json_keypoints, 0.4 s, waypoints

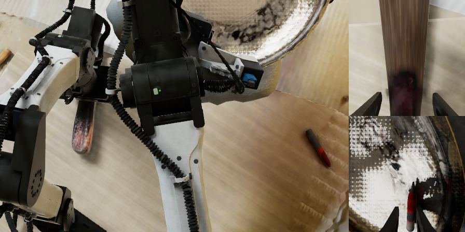R 348 85 335, 63 10 -77, -75 -18 -64, 24. L 243 260 21, 3 3 -100, 47 -88 -1, 66. Camera 76 -63 1058, 21 14 -97, 56 -83 0
{"right": {"points": [272.3, 72.8, 427.1, 364.7, 88.9, 349.0, 331.4, 80.9, 320.7]}, "left": {"points": [239.1, 257.0, 141.2, 262.8, 222.3, 20.9, 222.5, 298.0, 21.7]}}

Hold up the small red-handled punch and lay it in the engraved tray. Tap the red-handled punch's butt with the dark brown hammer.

{"right": {"points": [261.6, 52.4, 454.5, 352.5, 76.3, 376.2, 316.2, 68.0, 346.1]}, "left": {"points": [237.4, 262.0, 181.5, 261.0, 226.3, 61.5, 220.7, 302.0, 61.7]}}
